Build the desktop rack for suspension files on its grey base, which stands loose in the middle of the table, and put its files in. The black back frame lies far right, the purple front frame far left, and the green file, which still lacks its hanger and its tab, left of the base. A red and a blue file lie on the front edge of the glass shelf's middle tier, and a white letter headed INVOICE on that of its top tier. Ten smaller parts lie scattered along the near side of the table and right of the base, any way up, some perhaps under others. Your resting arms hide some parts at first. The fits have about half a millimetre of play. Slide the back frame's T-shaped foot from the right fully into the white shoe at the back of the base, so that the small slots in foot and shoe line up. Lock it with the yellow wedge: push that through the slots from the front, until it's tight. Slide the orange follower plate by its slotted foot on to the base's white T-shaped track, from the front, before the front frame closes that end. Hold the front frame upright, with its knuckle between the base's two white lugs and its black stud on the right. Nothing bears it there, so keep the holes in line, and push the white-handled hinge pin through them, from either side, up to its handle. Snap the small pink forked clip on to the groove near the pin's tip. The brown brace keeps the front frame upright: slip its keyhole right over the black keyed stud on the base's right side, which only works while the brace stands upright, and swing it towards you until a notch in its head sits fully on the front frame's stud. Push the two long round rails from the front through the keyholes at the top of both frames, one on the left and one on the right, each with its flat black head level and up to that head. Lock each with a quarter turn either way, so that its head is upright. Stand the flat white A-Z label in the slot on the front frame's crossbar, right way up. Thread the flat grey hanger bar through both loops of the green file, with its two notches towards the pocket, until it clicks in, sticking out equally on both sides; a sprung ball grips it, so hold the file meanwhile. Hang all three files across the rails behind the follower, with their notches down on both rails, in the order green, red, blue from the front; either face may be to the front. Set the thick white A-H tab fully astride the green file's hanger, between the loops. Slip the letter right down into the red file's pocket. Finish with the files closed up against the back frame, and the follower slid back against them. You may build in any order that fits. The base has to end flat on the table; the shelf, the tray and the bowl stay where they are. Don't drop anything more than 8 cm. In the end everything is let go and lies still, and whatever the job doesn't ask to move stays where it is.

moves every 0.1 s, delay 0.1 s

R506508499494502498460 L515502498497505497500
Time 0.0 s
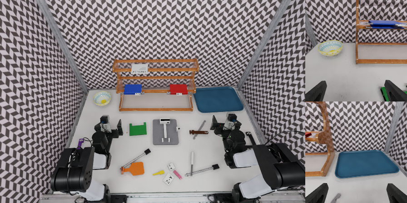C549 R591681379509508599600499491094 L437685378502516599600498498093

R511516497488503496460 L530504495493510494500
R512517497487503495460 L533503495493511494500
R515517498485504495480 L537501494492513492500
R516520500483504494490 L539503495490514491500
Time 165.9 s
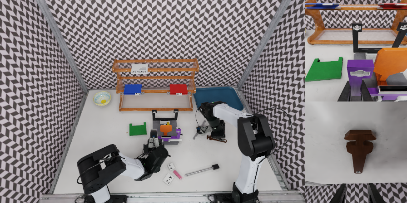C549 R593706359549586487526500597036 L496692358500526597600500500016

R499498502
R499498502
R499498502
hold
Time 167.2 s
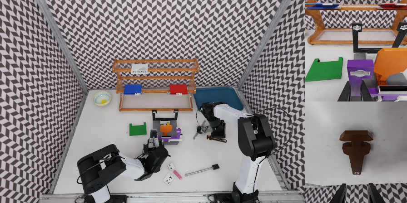C549 R594707360548587488526499596036 L496692358500526597600500500016

R501520498
R501520497
R502521496497501499500
R502520495497501499500
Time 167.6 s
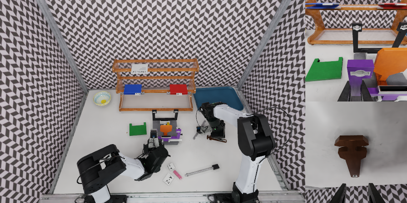C549 R593708361548587489527497596036 L496692358500526597600500500016

R502520495497501499500
R501519495497501499500
R501518495497501499500
R501517495497501499500
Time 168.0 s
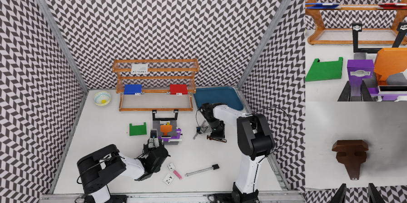C549 R593709361548587489527497596036 L496692358500526597600500500016

R501516494497501499500
R501516494496501498500
R501515494496501498500
R501513495497500499500
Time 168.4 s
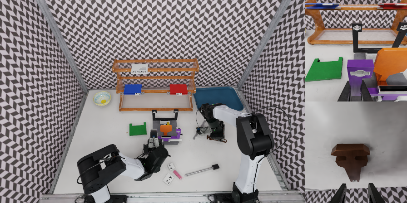C549 R594712360548587487527499596036 L496692358500526597600500500016

R501506497
hold
R500499502
hold
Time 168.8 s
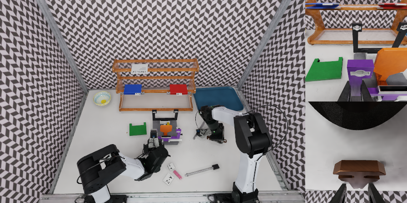C549 R594713359549586486527500596036 L496692358500526597600500500016

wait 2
R500499501500500500464
R500499501500500500464
R499499500500500500484
R499499500500500500484
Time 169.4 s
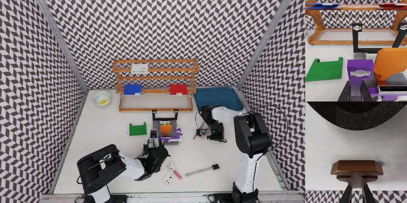C549 R594713360549586487527500596017 L496692358500526597600500500016

R499500500500500500484
R500495499
R500490499
R501480499
R501470499
R497470501501500505490
R495474501502499509490
R491480501503498514490
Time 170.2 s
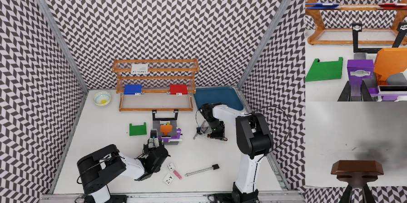C549 R594709360548587487527499596017 L496692358500526597600500500016

R488483501502497518490
R483484503503496522490
R478484506504495525490
R474484509505494527490
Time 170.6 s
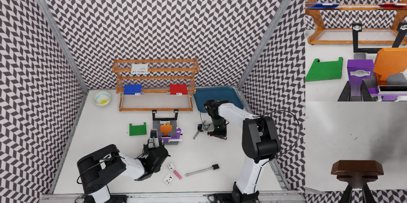C549 R592705361535593489527502596017 L496692358500526597600500500016

R470483512506493529490
R467483516507493530490
R465482518508494530490
R463482519509494530490
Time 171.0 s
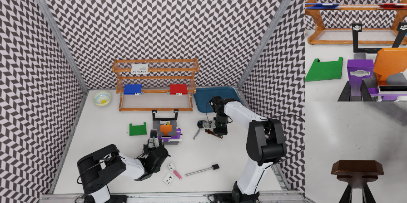C549 R586702362512599491523506597017 L496692358500526597600500500016

R461482520510494531490
R460481521511493531490
R459480523512494531490
R457480524512494531490
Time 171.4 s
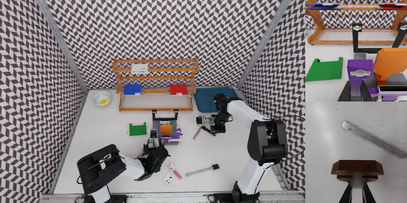C549 R577701366487599494518508598017 L496692358500526597600500500016

R456480525513494532490
R456481525513493532490
R456483525512493532490
R455487523512493532490
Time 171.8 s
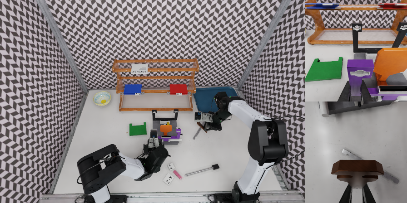C549 R567698370462593501513504599017 L496692358500526597600500500016

R454491522511492532490
R455493520511492531490
R456494517510492531490
R458495513509492531490
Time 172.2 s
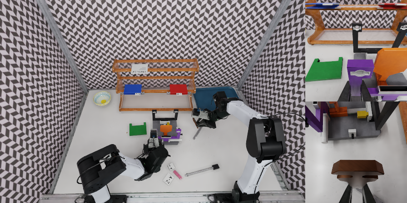C549 R557697376440580506508498600017 L496692358500526597600500500016

R458495510509492532490
R462496501504493528490
R467496493500494524490
R472495490497495520490
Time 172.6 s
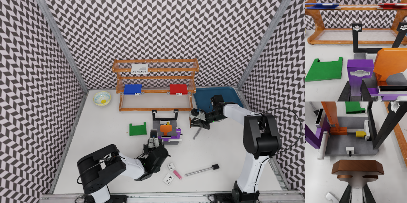C549 R549699378423564506504496600017 L496692358500526597600500500016

R477495490496496517490
R480496493497497514490
R481498495498497511490
R482498496499497509490
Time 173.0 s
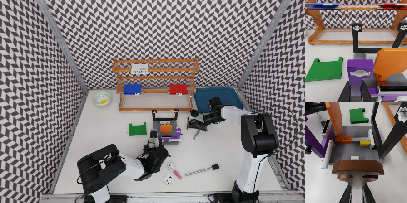C549 R545700376417556502503500600017 L496692358500526597600500500016

R482498497499497507490
R483499497499498507490
R483500497499498507490
R486499497500498506490
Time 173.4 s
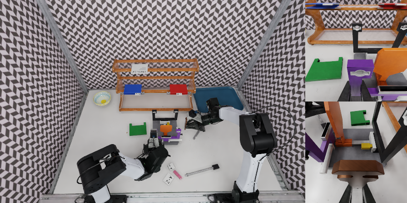C549 R542701376416555501502500600017 L496692358500526597600500500016

R489498497500498506490
R491496497500498506490
R491496497499498506490
R491496497499498506490
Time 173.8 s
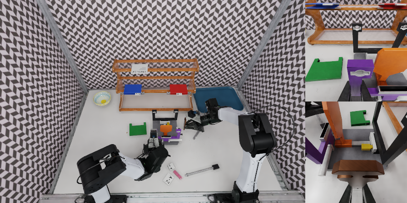C549 R541701376416555502502500600017 L496692358500526597600500500016

R491496497500498506490
R492497497500498505490
R495498497500499504490
R497499499
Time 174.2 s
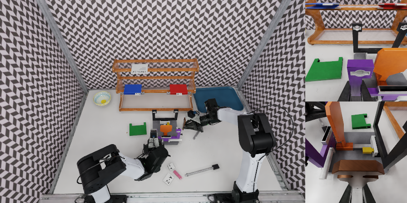C549 R539700375414552500501500600017 L496692358500526597600500500016

hold
hold
hold
hold
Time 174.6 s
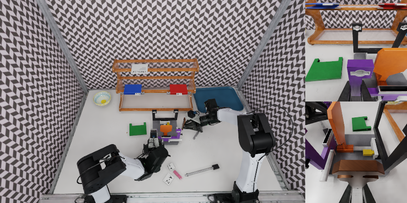C549 R539700375413550500501500600017 L496692358500526597600500500016

hold
R498501500
R496501499
R494502499
R493503500499500499490
R496501501
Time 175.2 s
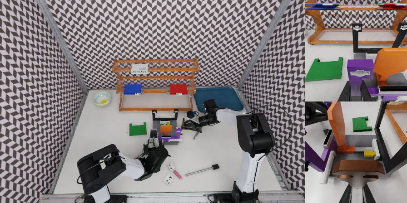C549 R537700374413549500500501600017 L496692358500526597600500500016

R499501502
R501500503
R501500503
R501500503
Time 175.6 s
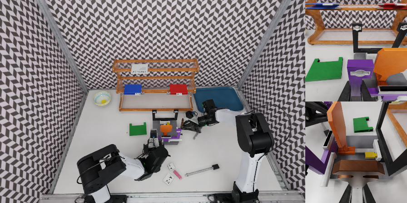C549 R536701374413549499500502600017 L496692358500526597600500500016

R501500503
R501500503
R501500503
R501500503
R501500503
R501500503
R501500503
R501499502
hold
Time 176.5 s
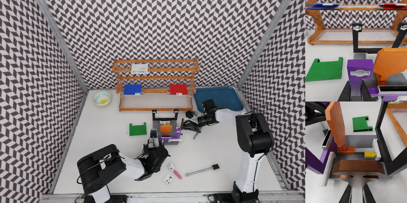C549 R536701374413550499500502600017 L496692358500526597600500500016

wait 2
R500500501
R499500501501500499490
R498500501
R497500500
R497499500
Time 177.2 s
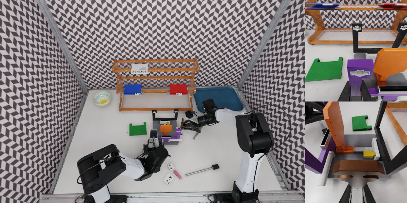C549 R536701375414551500501501600017 L496692358500526597600500500016

R497499499
R497499499
R497499499
R497499499
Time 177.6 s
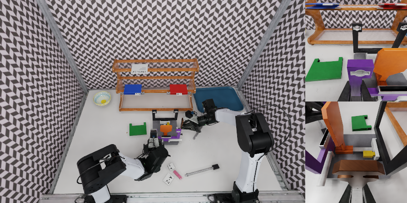C549 R536701375414551500501501600017 L496692358500526597600500500016

R498499499
R498499500
R497499500
R496499500
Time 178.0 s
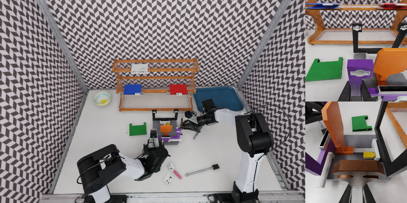C549 R535701375414551500500501600017 L496692358500526597600500500016

R496499500
R497499500
R497499500
R497499499
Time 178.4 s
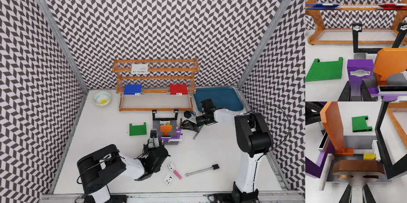C549 R534701375414551500500501600017 L496692358500526597600500500016

R498499499
hold
hold
hold
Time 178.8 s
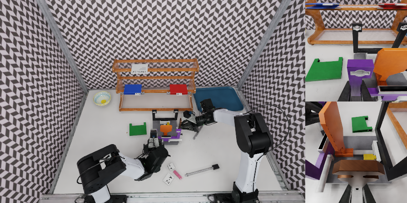C549 R534701375414551500501501600017 L496692358500526597600500500016

R499499500
R498499501
R497499500
R496499500
R496499500
R496499499501499501490
R497499499
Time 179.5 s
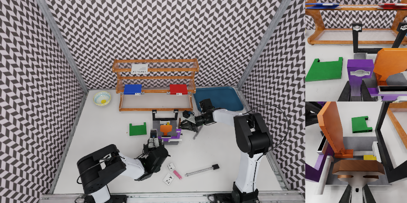C549 R533701375414552500500501600017 L496692358500526597600500500016

R498499499
R498499499
R498499499
hold
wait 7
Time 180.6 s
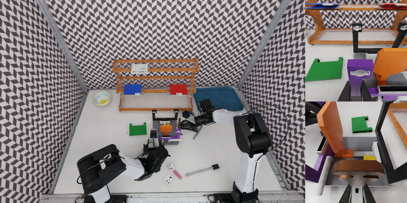C549 R533701375414552500500501600017 L496692358500526597600500500016

hold
R498497504507499501490
R498495508514499501490
R498493512520500502490
R498491516524500502490
R498490515528500502490
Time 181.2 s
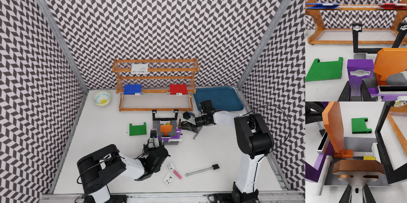C549 R533701375413550503500494600017 L496692358500526597600500500016

R498489514531500501490
R498488513534500501490
R498488513535500500490
R498490510532501499490
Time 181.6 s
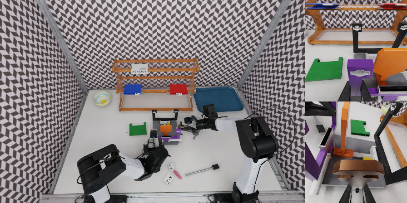C549 R533701373412546512500474597017 L496692358500526597600500500016

R499492508527501499490
R499493507522501498490
R499494506517501498490
R500496504515501497490
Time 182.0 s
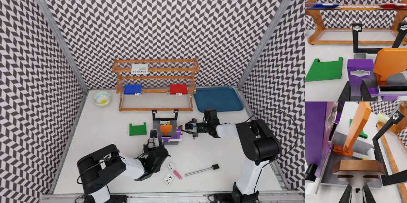C549 R533702372411542521500456590017 L496692358500526597600500500016

R500496505513502498490
R500497503509502498490
R500499501506501498490
R500500499504501497490
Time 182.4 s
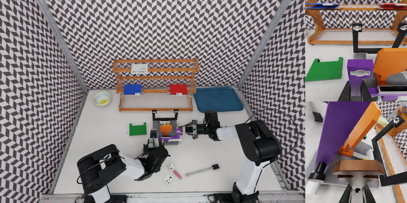C549 R533702372412540524500448585018 L496692358500526597600500500016

R500500499503501497490
R500500499502501497490
hold
hold
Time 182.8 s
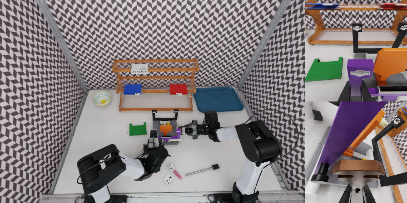C549 R533702372412540526500446584018 L496692358500526597600500500016

hold
R500499502504502497490
R501499504506504495490
R500499503507504496490
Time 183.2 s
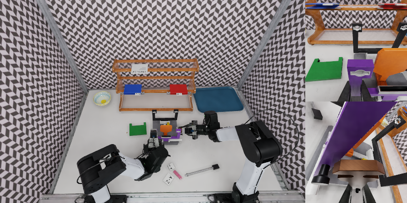C549 R533702372413541527500445583018 L496692358500526597600500500016

R500498502506503497490
R500497503507502498490
R499496503507501499490
R499494505509501499490
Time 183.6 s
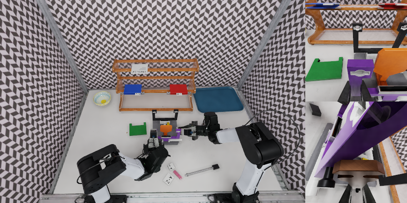C549 R533702371414542530500441581018 L496692358500526597600500500016

R499492506511501500490
R499492506514500500490
R499492505515500500490
R499494504515500500490
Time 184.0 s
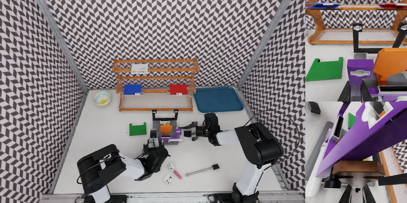C549 R533702371415540533501437578017 L496692358500526597600500500016

R499495504515499500490
R499497502513498500490
R500499500511498500490
R500501499509498500490
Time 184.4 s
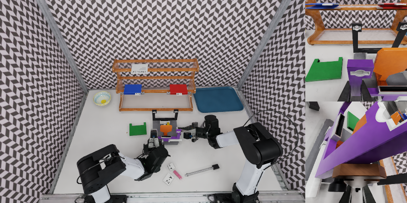C549 R533702371415538537501432573017 L496692358500526597600500500016

R500501499507497500490
R500501499505498500490
R500501500503498500490
R500501500503498501490
